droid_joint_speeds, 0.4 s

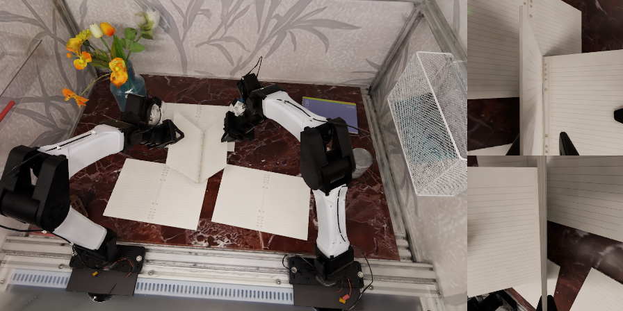R joints 29 122 100 -52 -33 31, 367 6 108, -5 60 -80, 3 -80 -60, 2. L joints -13 87 52 -15 20 -31, 361 155 116, 50 -47 -73, 2 -83 55, 29. Camera -162 -43 860, 53 2 -85, 6 -100 2

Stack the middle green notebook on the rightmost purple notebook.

[0.00, -0.01, -0.01, 0.00, 0.00, 0.00, 1.00, -0.25, 0.04, 0.17, -0.01, -0.11, -0.23, 0.68]
